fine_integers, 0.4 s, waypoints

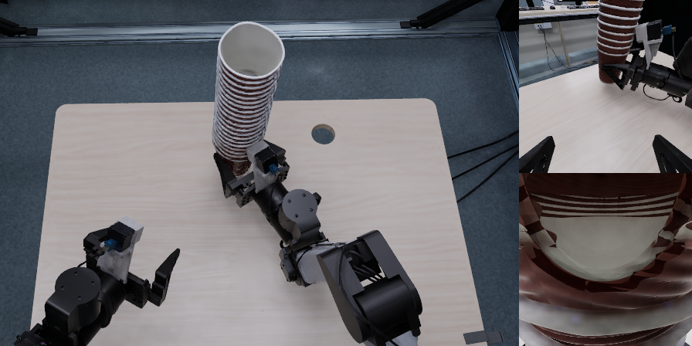R 548 -37 111, 83 55 10, 56 -83 0, 77. L 352 104 160, 82 -48 -30, -51 -86 1, 94. Camera -10 -19 1091, 46 -5 -89, -3 -100 4
54772,-3731,11129,-17782,-5455,-19695,7672,35166,10424,15974,22236,-5985,16375,9378

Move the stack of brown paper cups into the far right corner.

57973,-17008,10935,-19174,-3612,-21153,7470,35169,10423,15983,22174,-5954,16563,9434
